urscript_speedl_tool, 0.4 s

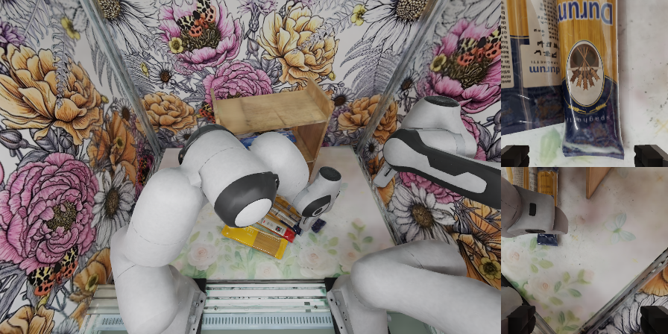R 449 562 444, 0 100 0, 67 0 75, 78. L 271 809 409, 6 100 -4, 70 -1 71, 77. Camera 881, 0 76 65, 100 0 0

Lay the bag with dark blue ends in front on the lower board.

speedl(in_tool([0.000, 0.000, 0.000, 0.00, 0.00, 0.00]), a=5) # right
rq_move(1) # right
speedl(in_tool([0.006, -0.002, 0.043, 0.02, 0.01, 0.00]), a=5) # left
rq_move(0) # left
